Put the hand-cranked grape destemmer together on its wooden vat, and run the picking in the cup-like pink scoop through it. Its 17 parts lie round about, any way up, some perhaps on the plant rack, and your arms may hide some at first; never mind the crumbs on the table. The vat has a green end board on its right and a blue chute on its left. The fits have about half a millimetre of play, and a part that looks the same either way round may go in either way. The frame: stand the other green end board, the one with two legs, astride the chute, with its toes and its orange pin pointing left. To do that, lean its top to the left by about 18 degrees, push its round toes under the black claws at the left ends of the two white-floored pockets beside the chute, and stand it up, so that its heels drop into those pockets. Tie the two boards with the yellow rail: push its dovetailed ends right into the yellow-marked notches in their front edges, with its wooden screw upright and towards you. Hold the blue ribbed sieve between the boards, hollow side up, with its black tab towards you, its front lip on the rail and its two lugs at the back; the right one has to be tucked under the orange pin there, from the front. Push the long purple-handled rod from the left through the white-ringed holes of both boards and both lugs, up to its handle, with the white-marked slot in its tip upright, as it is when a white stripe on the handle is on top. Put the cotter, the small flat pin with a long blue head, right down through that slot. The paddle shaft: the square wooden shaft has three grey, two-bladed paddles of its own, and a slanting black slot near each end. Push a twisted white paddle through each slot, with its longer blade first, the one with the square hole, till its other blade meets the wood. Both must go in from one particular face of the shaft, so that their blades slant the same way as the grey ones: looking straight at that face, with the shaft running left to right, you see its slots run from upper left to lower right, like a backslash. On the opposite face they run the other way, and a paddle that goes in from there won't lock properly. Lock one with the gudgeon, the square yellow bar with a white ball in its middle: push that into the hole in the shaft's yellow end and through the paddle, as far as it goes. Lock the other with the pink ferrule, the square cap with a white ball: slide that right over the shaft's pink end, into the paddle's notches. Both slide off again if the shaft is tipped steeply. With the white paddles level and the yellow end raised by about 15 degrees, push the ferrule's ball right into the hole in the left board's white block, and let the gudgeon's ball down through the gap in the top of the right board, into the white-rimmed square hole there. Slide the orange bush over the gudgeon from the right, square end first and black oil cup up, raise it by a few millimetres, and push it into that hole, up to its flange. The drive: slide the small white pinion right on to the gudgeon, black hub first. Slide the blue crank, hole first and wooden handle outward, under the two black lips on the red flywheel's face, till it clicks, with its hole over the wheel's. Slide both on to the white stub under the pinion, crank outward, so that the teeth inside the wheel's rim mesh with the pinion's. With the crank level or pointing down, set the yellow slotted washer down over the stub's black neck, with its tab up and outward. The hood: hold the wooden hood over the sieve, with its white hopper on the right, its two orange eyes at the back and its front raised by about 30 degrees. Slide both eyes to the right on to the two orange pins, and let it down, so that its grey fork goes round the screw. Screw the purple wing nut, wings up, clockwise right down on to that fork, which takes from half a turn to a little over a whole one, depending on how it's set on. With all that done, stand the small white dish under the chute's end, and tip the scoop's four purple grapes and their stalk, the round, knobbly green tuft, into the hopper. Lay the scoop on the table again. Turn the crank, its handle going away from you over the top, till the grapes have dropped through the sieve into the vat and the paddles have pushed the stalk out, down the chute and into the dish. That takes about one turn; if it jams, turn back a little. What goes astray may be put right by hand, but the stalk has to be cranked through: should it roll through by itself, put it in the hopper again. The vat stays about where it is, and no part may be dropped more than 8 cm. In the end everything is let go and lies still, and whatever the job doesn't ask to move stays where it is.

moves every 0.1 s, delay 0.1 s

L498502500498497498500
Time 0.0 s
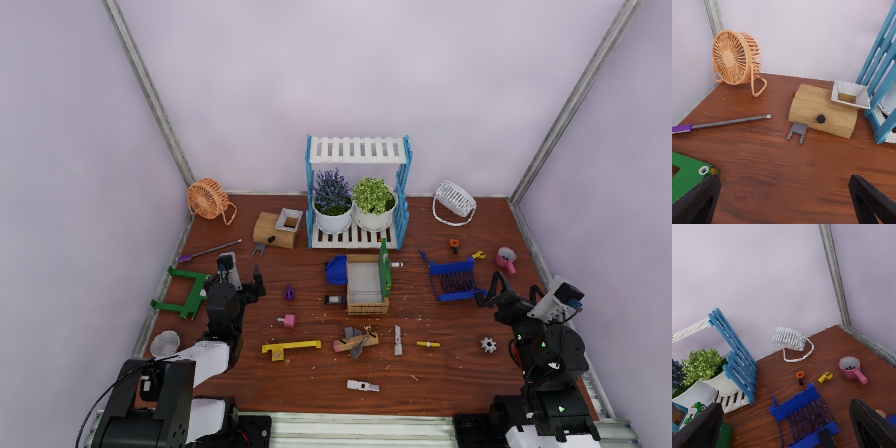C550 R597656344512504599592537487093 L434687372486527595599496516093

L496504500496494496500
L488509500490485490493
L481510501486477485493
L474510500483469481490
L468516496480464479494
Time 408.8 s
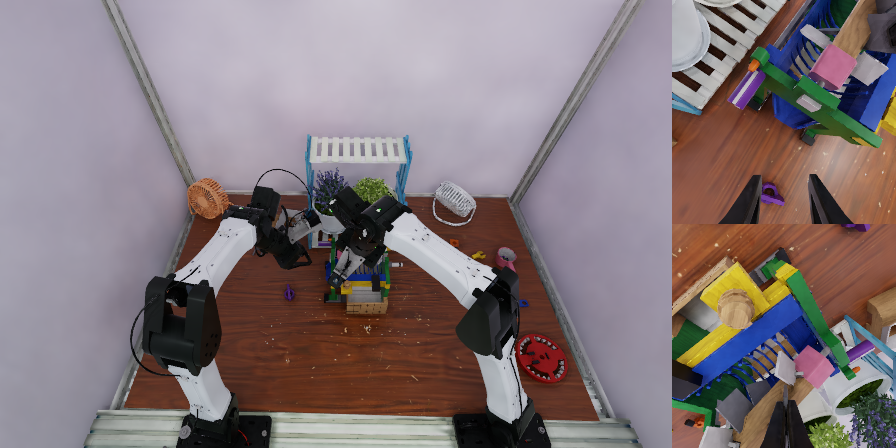C550 R508676372488594531417473550003 L481682375554582519553484417034

R502500500
R502500500
R502499500500500502498
R502499500
hold
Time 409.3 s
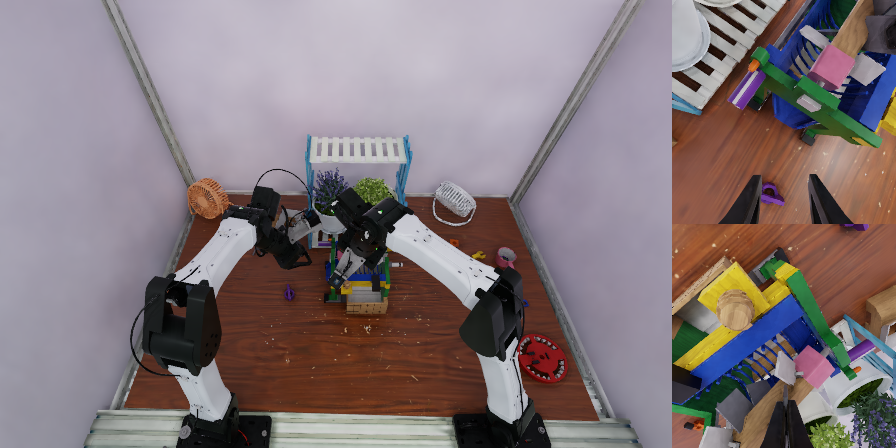C550 R509677372486594531418472550003 L481682375554582519553484417034

R500500500
hold
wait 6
R500501500500500501498
hold
hold
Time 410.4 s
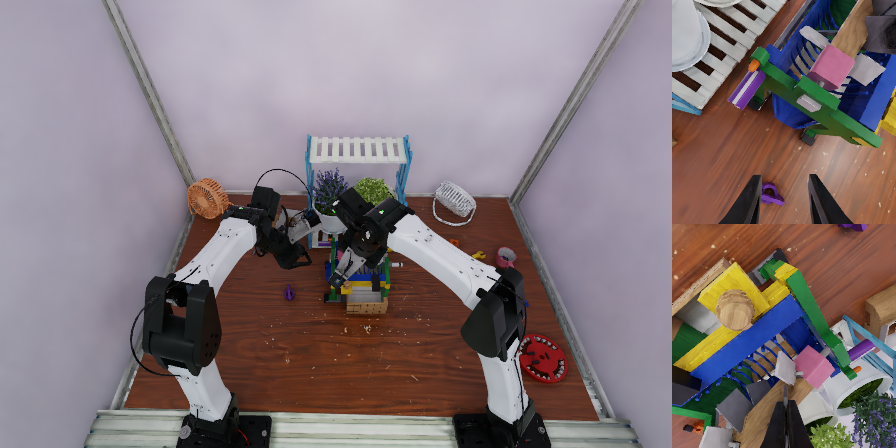C550 R509677372486594531418471550003 L481682375554582519553484417034

hold
R501501500500500502498
hold
hold
hold
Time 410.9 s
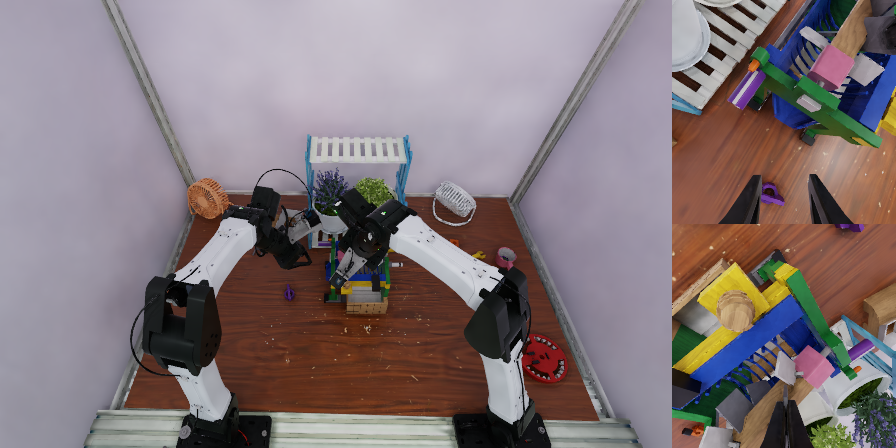C550 R509677372484594531419469550003 L481682375554582519553484417034

R500500499500500501498
R500501499
hold
R501501499499500501498
hold
R501501499499500502498
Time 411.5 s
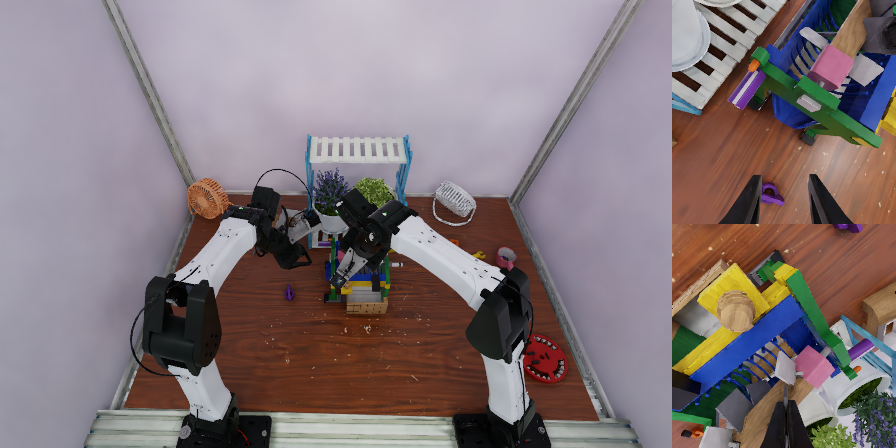C550 R509677372483593531419468550003 L481682375554582519553484417034

hold
hold
hold
R501500499500500501498
hold
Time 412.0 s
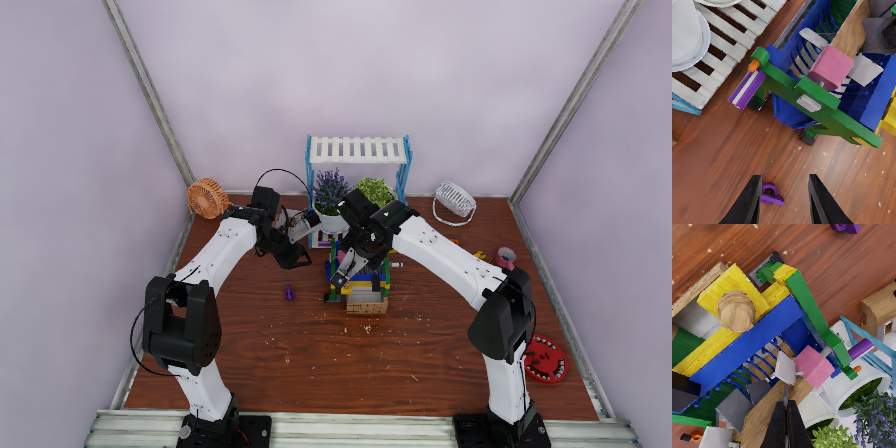C550 R509677372481593531420467550003 L481682375554582519553484417034

R501501499
R501501499500500501498
hold
R501501499500500502498
hold
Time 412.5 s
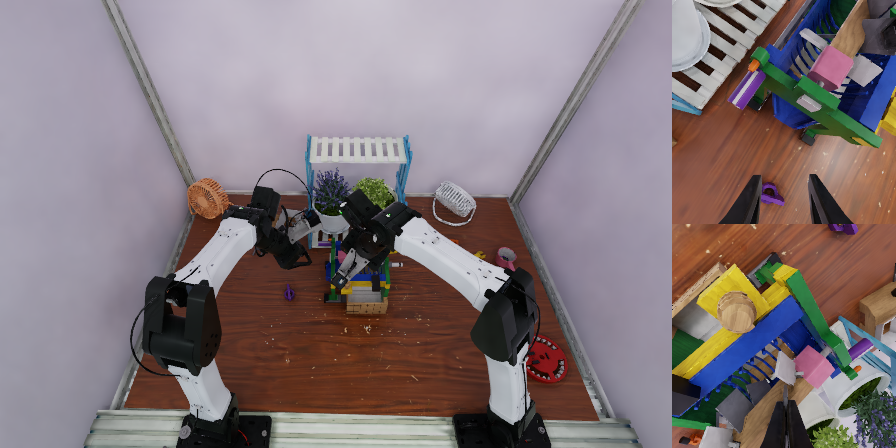C550 R509678372480593531421466550003 L481682375554582519553484417034

hold
R500500499500500501498
R501500499
R501500500500500502498
R501501500
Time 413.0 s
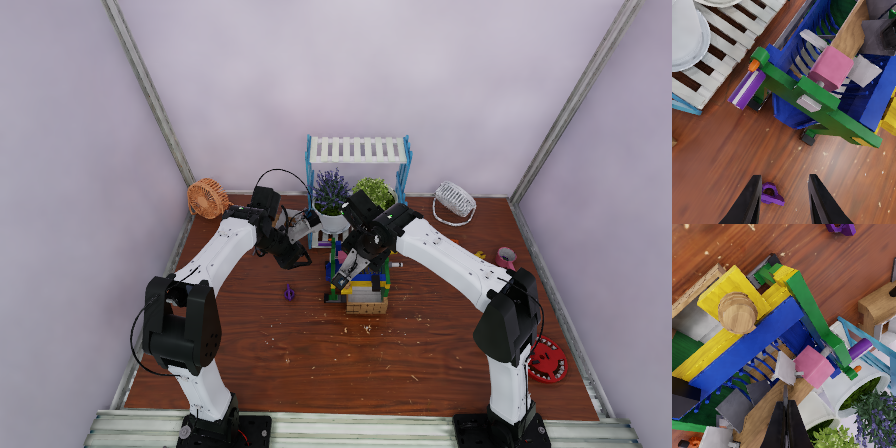C550 R509678372478592532421464550003 L481682375554582519553484417034

hold
R501500500500500501498
hold
R501501500500500502498
hold
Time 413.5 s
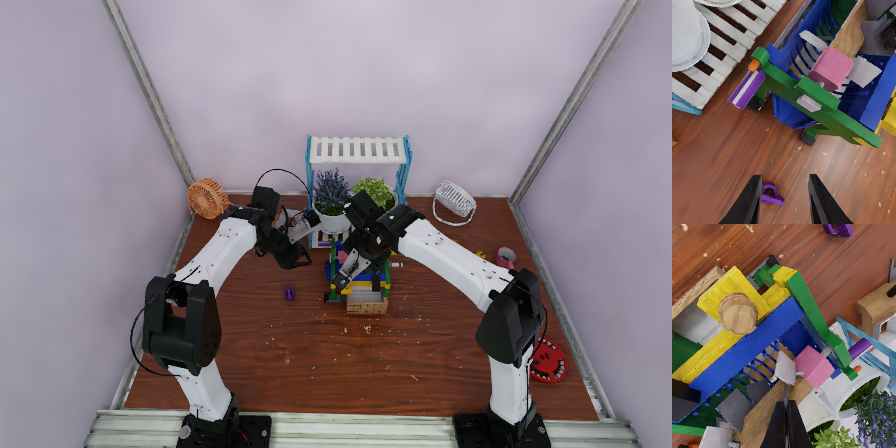C550 R509678372477592531422463550003 L481682375554582519553484417034

hold
hold
R501500500500499501498
R501501500
R500501500500500502498
hold
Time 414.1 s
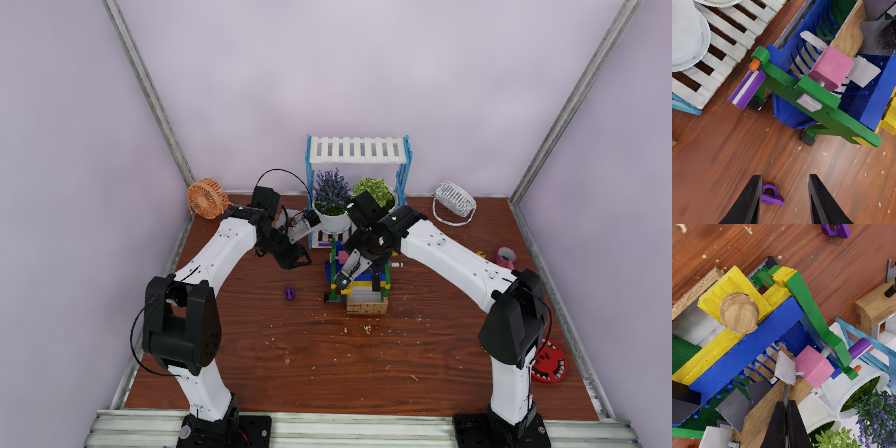C550 R510678372475592531423461550003 L481682375554582519553484417034

hold
hold
hold
hold
hold
R500500500500500501498
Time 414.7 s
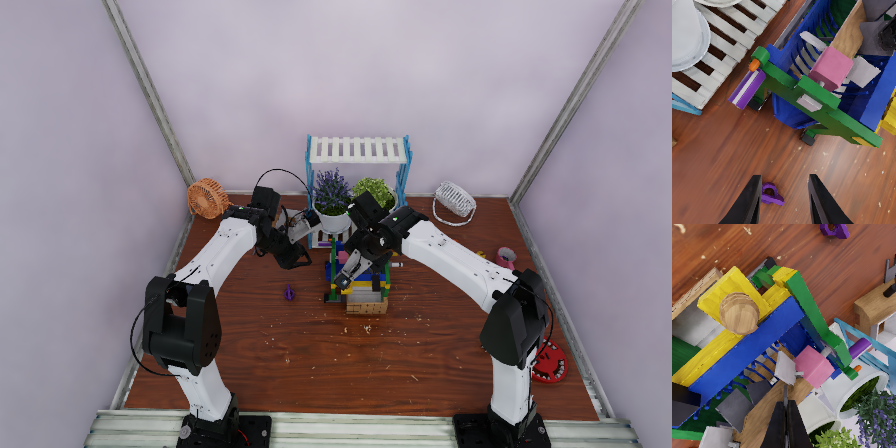C550 R510678372474591531423461550003 L481682375554582519553484417034

hold
R501501500500500502498
hold
hold
hold
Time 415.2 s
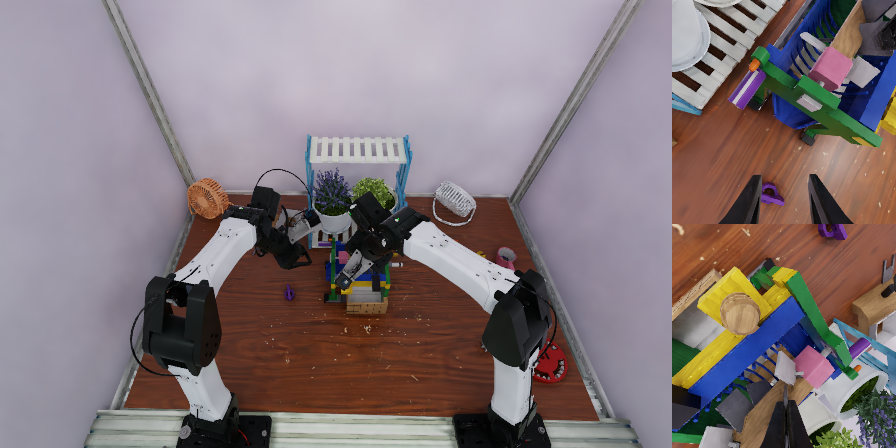C550 R510679372472591531424459550003 L481682375554582519553484417034

R500500500500500501498
R500501500
R500501500500500502498
hold
hold
R500501500500500502498
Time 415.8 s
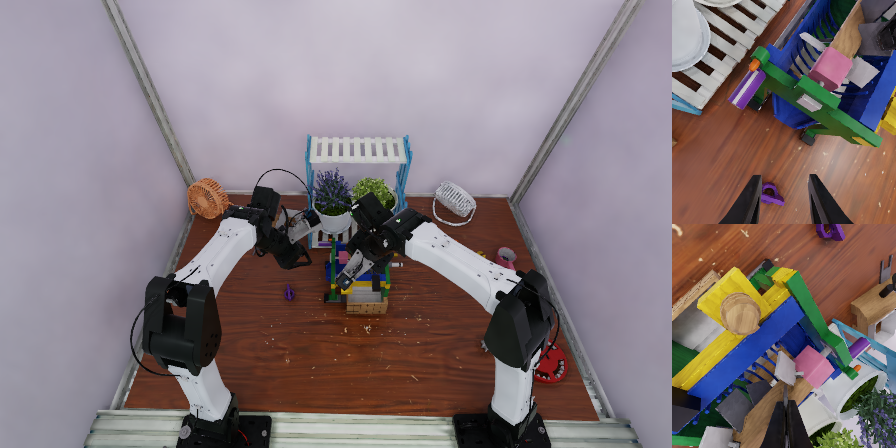C550 R510679372471590531424458550003 L481682375554582519553484417034

hold
hold
hold
R500500500500500502498
hold
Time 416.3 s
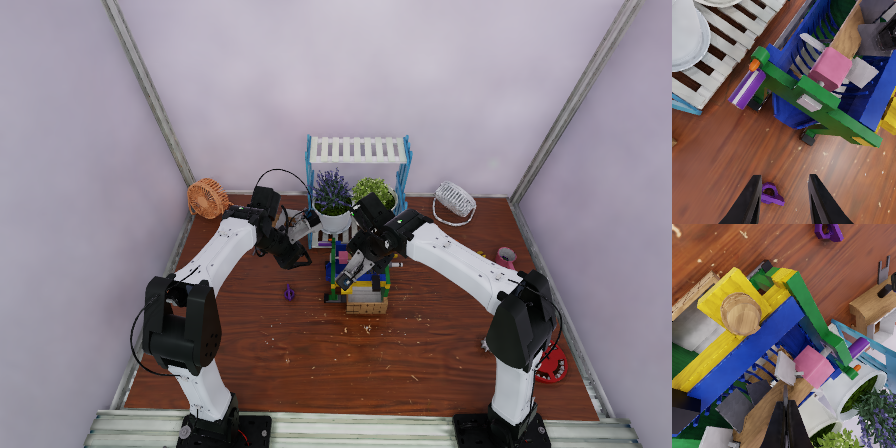C550 R510679372470590531425457550003 L481682375554582519553484417034

R500501500
hold
R500501500500500501498
hold
R501501500500500502498
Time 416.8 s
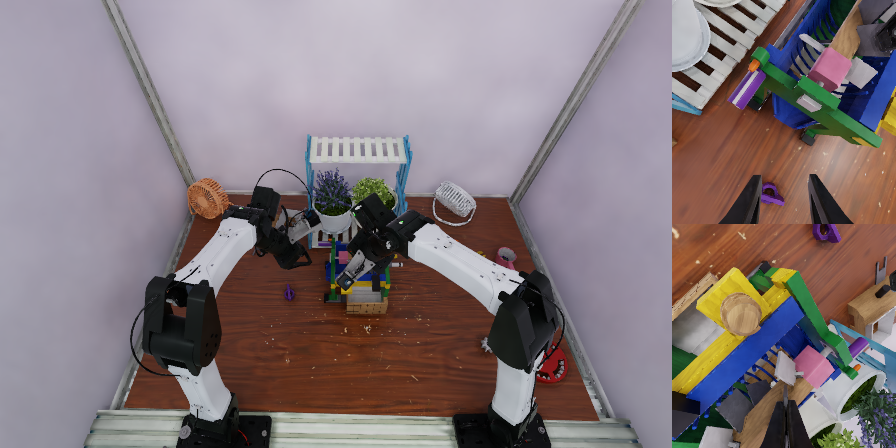C550 R510679372468589531425456550003 L481682375554582519553484417034

hold
hold
R500500500500500502498
hold
hold
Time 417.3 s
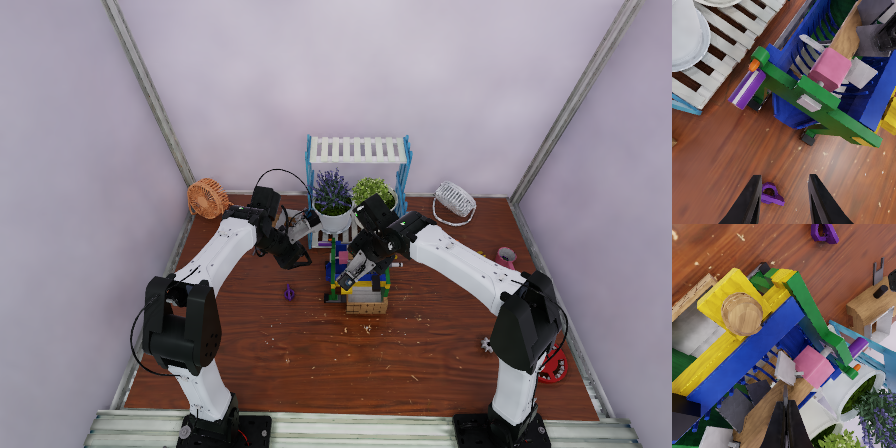C550 R510679372466589531426454550003 L481682375554582519553484417034

R500501500
R500501500500500502498
hold
hold
hold
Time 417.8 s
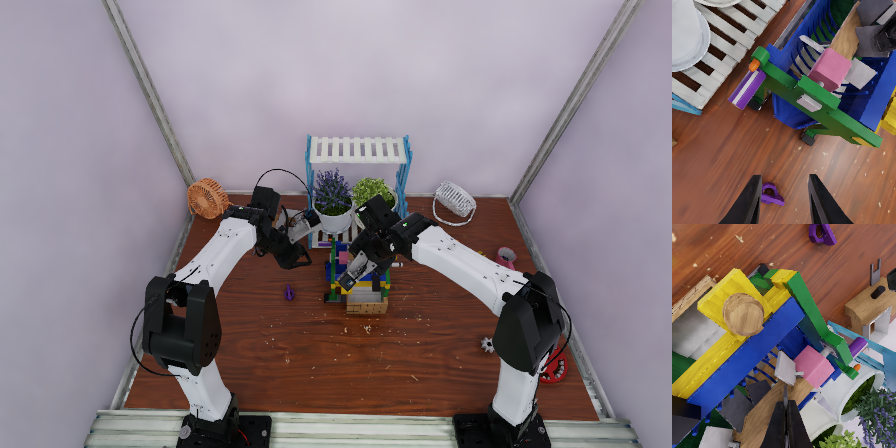C550 R510680372465588531427453550003 L481682375554582519553484417034

R500501500500500502498
hold
hold
hold
R500501500500500501498
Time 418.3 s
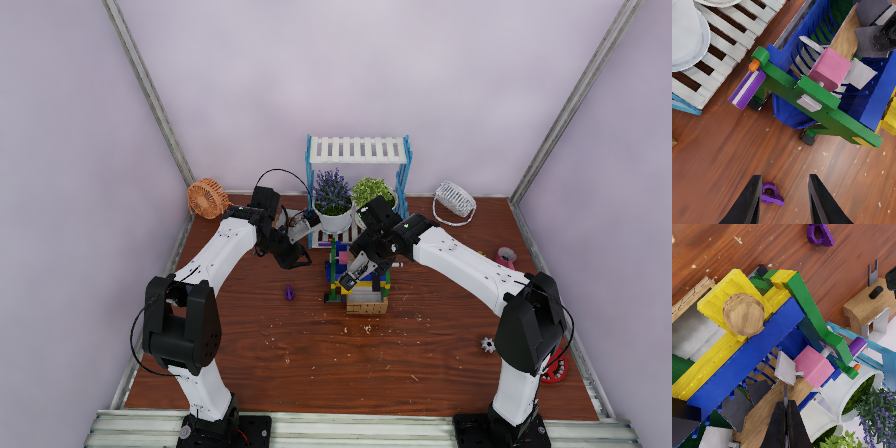C550 R510680372463588531428452550003 L481682375554582519553484417034

hold
R501501500500500502498
hold
hold
hold
hold
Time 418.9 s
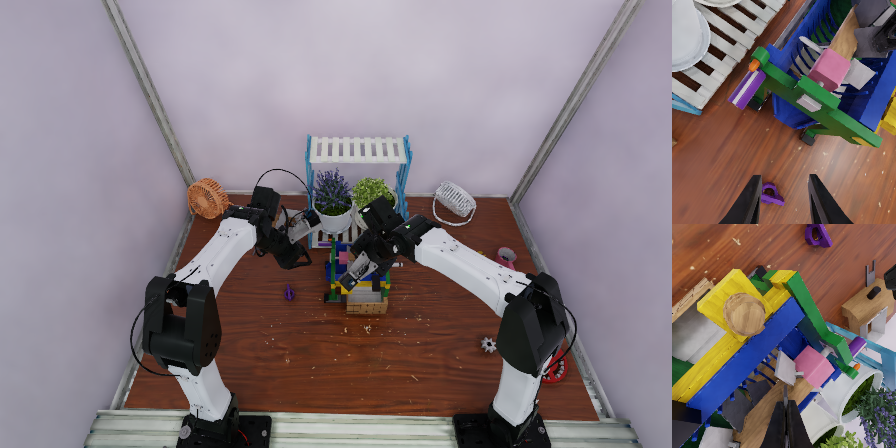C550 R511680372462587531429451550003 L481682375554582519553484417034

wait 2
R500500500500500500514
R500500500500500500509
R500500500500500500505
R502503499
R502505498
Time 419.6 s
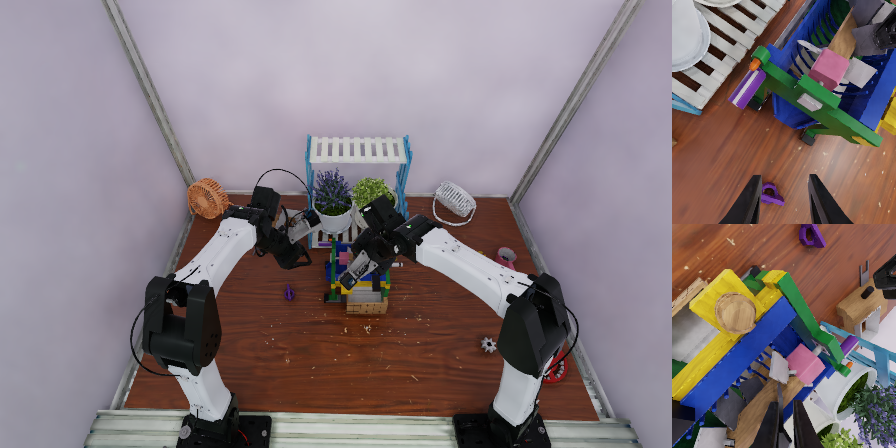C550 R510679372460586532430449549011 L481682375554582519553484417034

R502505498
R502505499
R502505499
R502505499
R502505499
R502504499
R501504499
R501503500
R501503500
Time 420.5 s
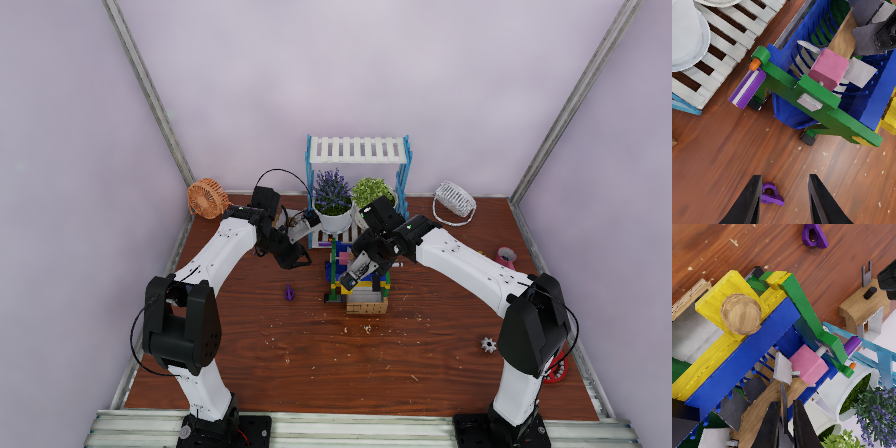C550 R510679372461586532429450550011 L481682375554582519553484417034

R500502500
R500502501
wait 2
R502496499
R505491497
R513479494500503501500
R519466492500505503500
R530462499499517508500
R538463507499528514500
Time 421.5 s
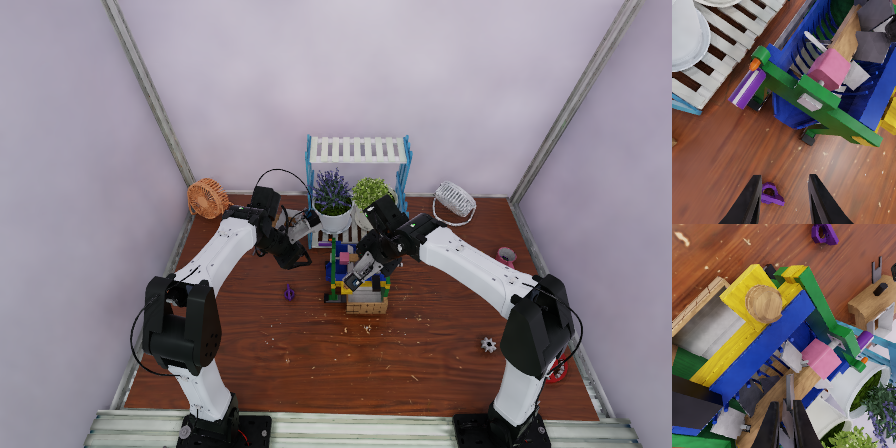C550 R514679370463588530429453553011 L481682375554582519553484417034

R542471513497537517500
R542481515496541519500
R539483518496542520500
R539482520497543520500
R540479522498544521500
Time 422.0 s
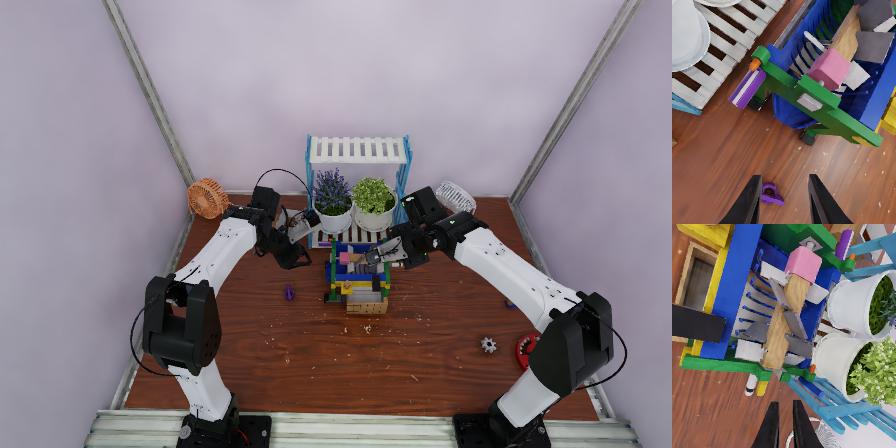C550 R533672375466585541471449581011 L481682375554582519553484417034

R540478523499545521500
R540484522499545520500
R541490522499545520500
R542502522499545520500
R543511522500545520500
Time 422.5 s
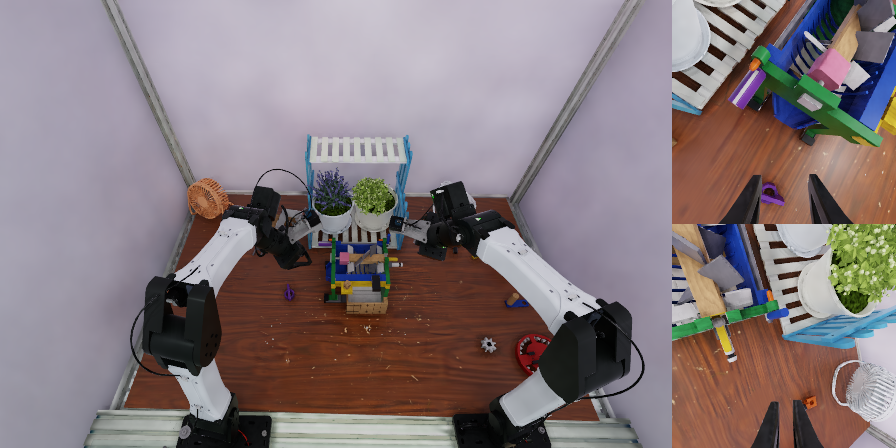C550 R552671383475582552530456585011 L481682375554582519553484417034

R543520524501545519508
R542525526502545519508
R542530529503546519508
R542536531502546519500
R542541531501546519506
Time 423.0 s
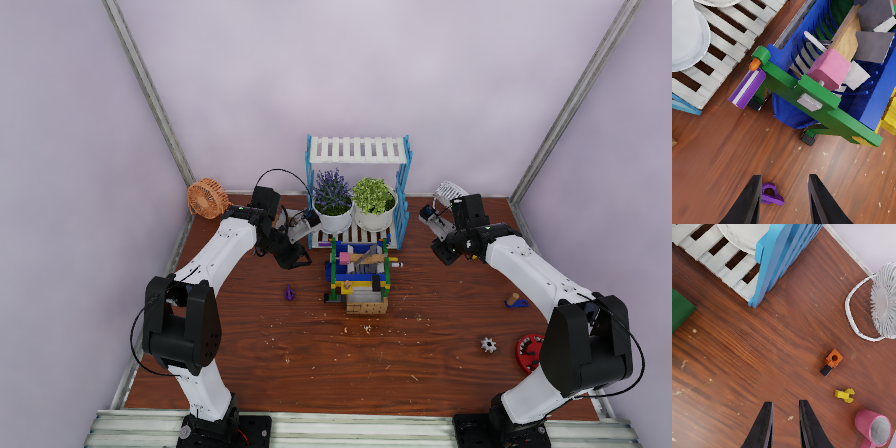C550 R571685388490583555578473556021 L481682375554582519553484417034

R543540531502546518505
R542537530503544517506
R541535529503543516500
R531525524504534513500
R523515521505526509500
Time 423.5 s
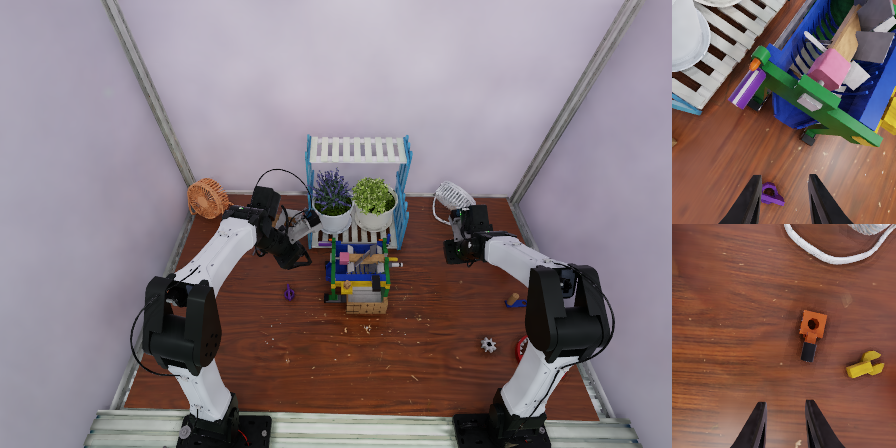C550 R588706394503587549600493506029 L481682375554582519553484417034

R511499519507516505500
R505491518508509502500
R503488516507505500500
R503489515507503499500
R503489514506502499500
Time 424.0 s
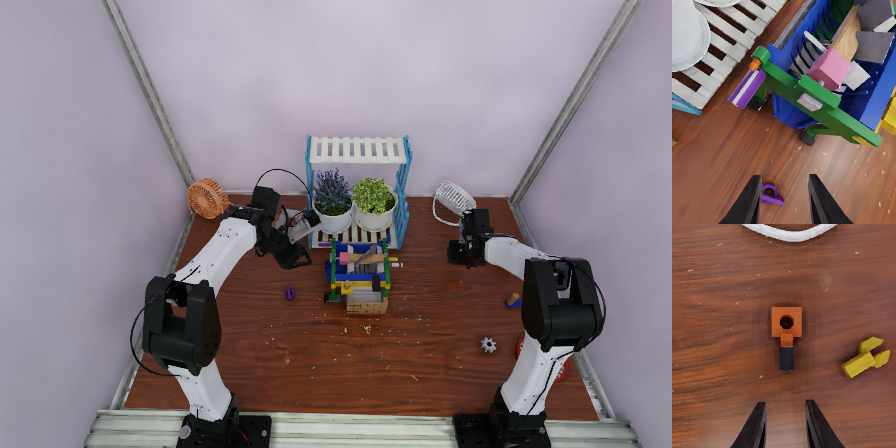C550 R592711395506587548599500489029 L481682375554582519553484417034

R503489514506502499500
R502491512505501499500
R502495508503501499500
R501499503
hold
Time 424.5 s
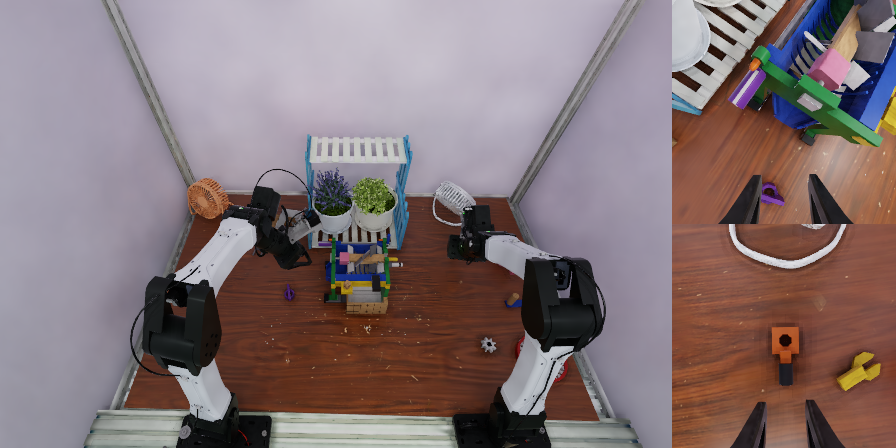C550 R592708399507585553599500487029 L481682375554582519553484417034

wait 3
R500503501
R500505502
R500508504501500500500
R501508504
R501506504
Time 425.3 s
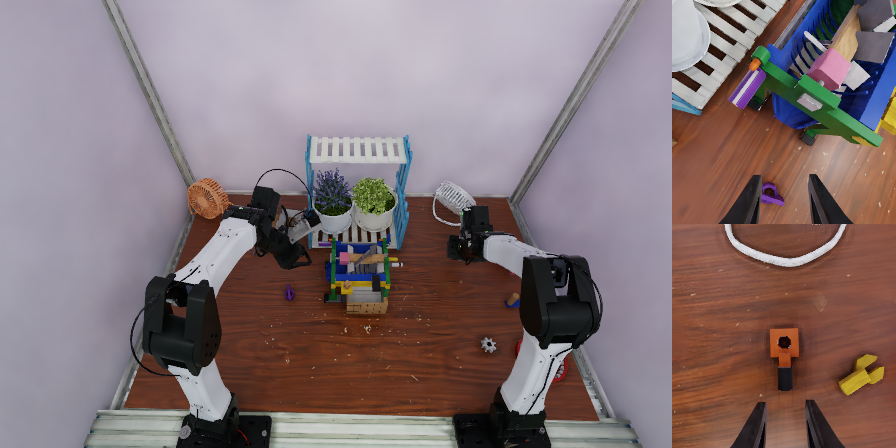C550 R593710400508585553599499487029 L481682375554582519553484417034

R501507503
R501508503
R501510503
R502509503
R502508505
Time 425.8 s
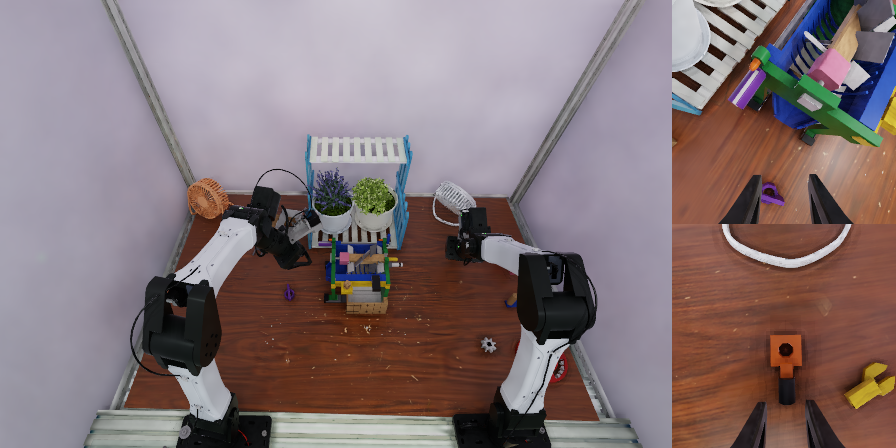C550 R593713401508584553599499487029 L481682375554582519553484417034

R502507506
R502505506
R502504505
R502502504
R501501503
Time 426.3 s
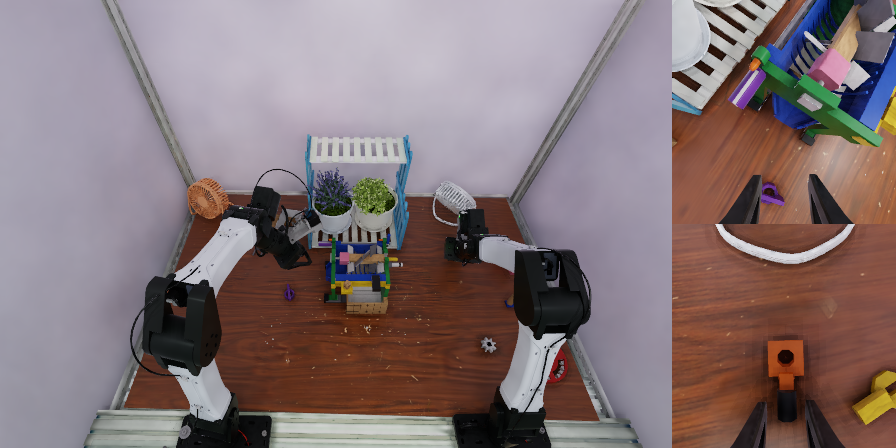C550 R593716403508585553599499487029 L481682375554582519553484417034

R501500502
hold
hold
R501500501501499500471
R501501500501499500471
